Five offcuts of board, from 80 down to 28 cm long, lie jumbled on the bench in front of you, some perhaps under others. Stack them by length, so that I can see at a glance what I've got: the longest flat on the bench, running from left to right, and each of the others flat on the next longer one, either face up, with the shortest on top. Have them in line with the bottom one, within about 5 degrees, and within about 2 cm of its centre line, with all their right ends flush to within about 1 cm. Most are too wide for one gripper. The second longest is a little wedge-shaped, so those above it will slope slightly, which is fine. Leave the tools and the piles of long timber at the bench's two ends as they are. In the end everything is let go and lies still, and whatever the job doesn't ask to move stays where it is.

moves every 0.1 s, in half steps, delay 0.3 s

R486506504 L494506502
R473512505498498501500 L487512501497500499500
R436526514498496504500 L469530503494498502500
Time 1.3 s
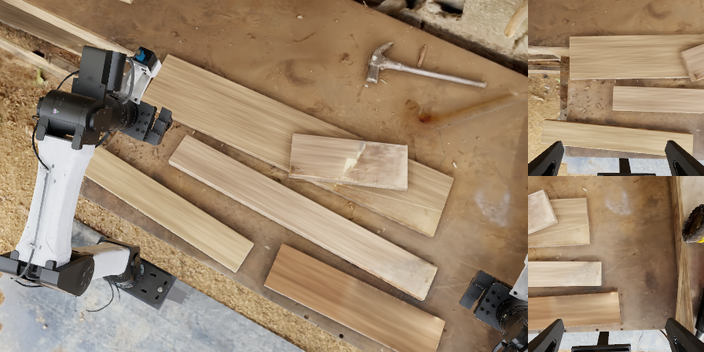C572 R598715268521590539587501451094 L440712353522588543589500455095

R406532519499496503500 L455540504493498500500
R378540524500496504500 L445554506492500498500
R369546525500500504500 L440556507492502498500
R370548530499506506500 L442556508493504497500
R372552533499510506500 L445554511493506497500
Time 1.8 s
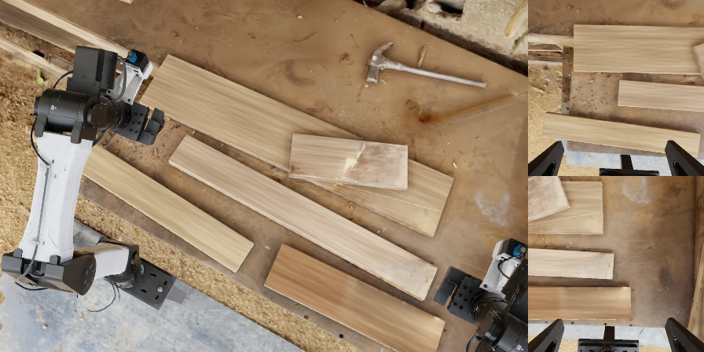C572 R585721270515592536591502458094 L434719354518590539592499460095

R374552537500514507500 L445558511493508497500
R375556538500514507500 L445562514492508495500
R373558542500514507500 L443566515491506496500
R370560544500512507500 L441566516491506496500
R368558545500512507500 L441566516491506496500
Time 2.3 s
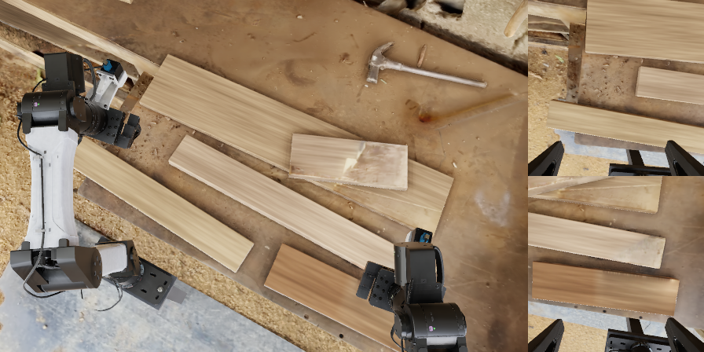C572 R557731275507594532595504468094 L420730354516593533593497464095

R364558547501510509500 L440566514490506495500
R362558547501508509500 L440566514490504495500
R359552551502506511500 L440568514490504495500
R353544555503506512500 L441568511491502494500
R348542555504504514500 L441568511490502495500
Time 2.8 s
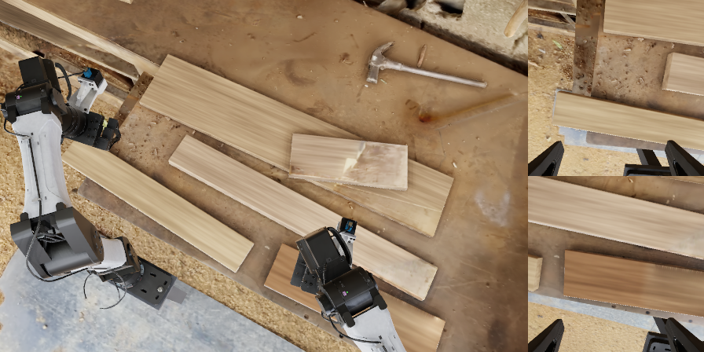C572 R526748281503597524595505470094 L404745357515596524594493468095

R345544550502502515500 L440568509490502495500
R343550544498500515500 L439568512490502495500
R363548537497500514500 L443566510491502496500
R380548531497500514500 L450560510493502497500
R420536520497500511500 L465542508
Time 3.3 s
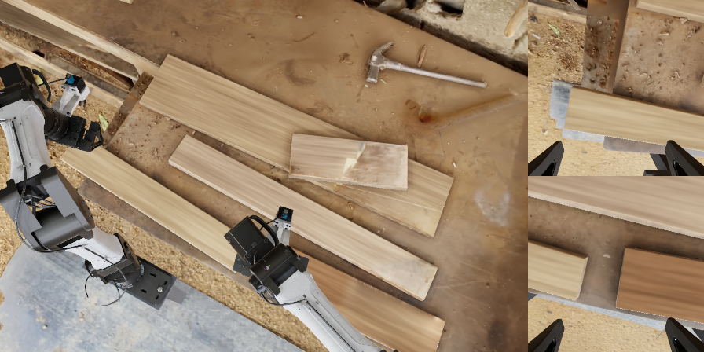C572 R497761289499598521596507472094 L391759359517597516595488471095

R449524513500502507500 L476528508498502501500
R472508508 L489512505
R480500506 L496508500
R483496503 L500504496
R486498504 L501504494
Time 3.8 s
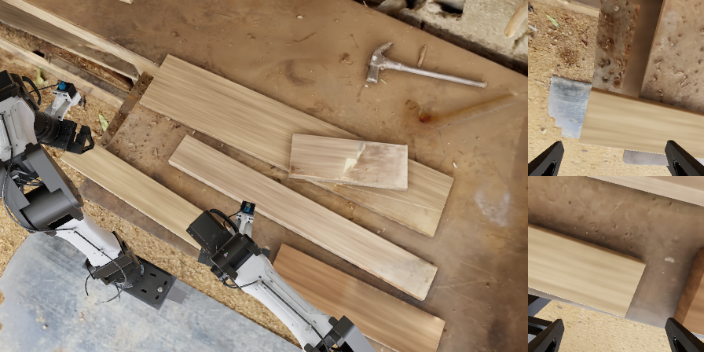C572 R480771294494598519596511473094 L383769361517598513595487472095

R488498503 L503504493497502495500
R488498503 L503504493497502495500
R491500501 L503502493497502495500
R496500498 L504500495
L505498497
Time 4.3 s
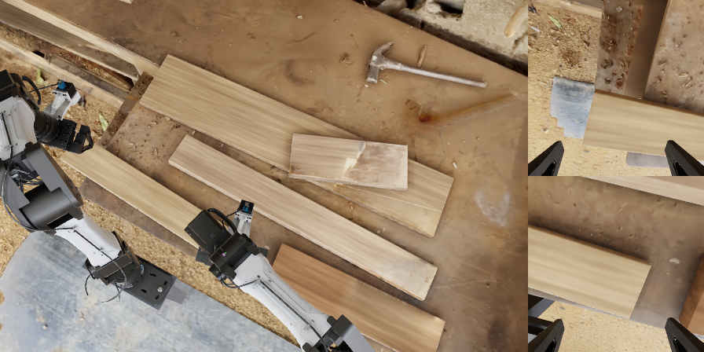C572 R478770294493598520595513472094 L382770361516598513595488472095

L503496498
L504496500
L503498501
hold
hold
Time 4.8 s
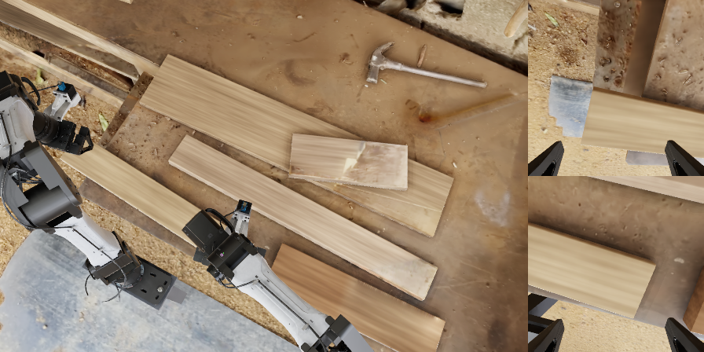C572 R477770294492598520595513473094 L382770361517598512595487471095

hold
hold
hold
R498508501 L501508502
R498514504 L502514503
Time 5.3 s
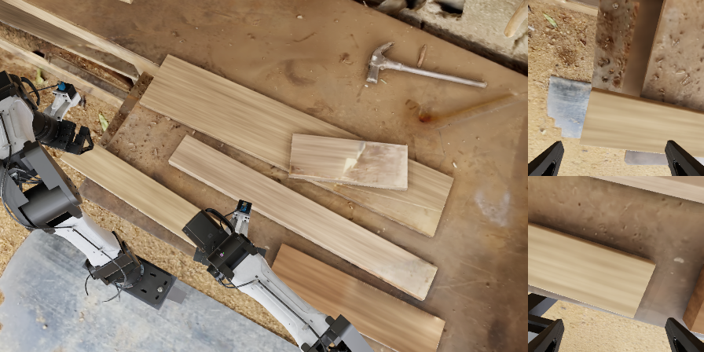C572 R477770294492598520595513472094 L382770361518598512595486471095

R496528505 L505528504
R495538508 L508542505
R495544508499500503500 L509550504
R499548506 L509550504498500501500
R500546504 L506542506
R500540504 L506536506
R500536504 L507532503
